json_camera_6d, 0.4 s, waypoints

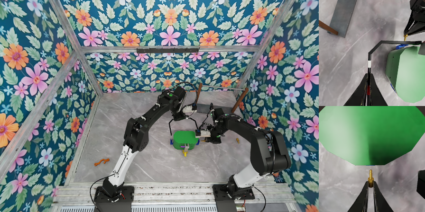R 294 214 890, -25 60 76, 2 -78 62, 11. L 148 75 904, 47 50 73, 11 79 -61, 6. Camera 888, -1 -63 -78
{"right": {"position": [0.294, 0.214, 0.890], "rotation": [-0.969, -0.171, -0.181, 0.022, -0.782, 0.623], "gripper": 0.011}, "left": {"position": [0.148, 0.075, 0.904], "rotation": [0.875, -0.366, -0.316, 0.110, 0.788, -0.606], "gripper": 0.006}}

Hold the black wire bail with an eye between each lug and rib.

{"right": {"position": [0.294, 0.214, 0.890], "rotation": [-0.968, -0.172, -0.184, 0.020, -0.780, 0.626], "gripper": 0.000}, "left": {"position": [0.166, 0.102, 0.917], "rotation": [0.866, -0.315, -0.389, 0.005, 0.783, -0.622], "gripper": 0.000}}
